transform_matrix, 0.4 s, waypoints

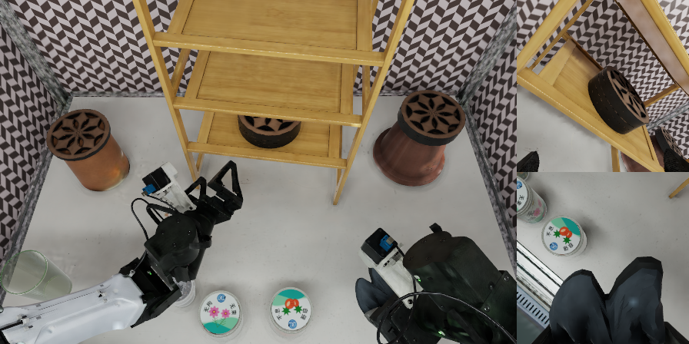R 120 -190 264, 31 28 -91, 66 -75 0, 73. L 351 81 221, 97 -23 -9, -9 -67 74, 94. Camera 2 -8 830, 51 1 -86, 1 -100 -1
right matrix: 0.678 0.665 0.314 0.120 0.604 -0.747 0.279 -0.190 0.420 0.001 -0.908 0.264; gripper: 0.073
left matrix: 0.232 -0.089 0.969 0.351 0.708 -0.667 -0.231 0.081 0.667 0.739 -0.092 0.221; gripper: 0.094

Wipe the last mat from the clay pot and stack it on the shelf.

right matrix: 0.678 0.665 0.313 0.120 0.604 -0.747 0.277 -0.190 0.419 0.001 -0.908 0.264; gripper: 0.032
left matrix: 0.234 0.151 0.961 0.349 0.803 -0.586 -0.103 0.141 0.548 0.796 -0.258 0.196
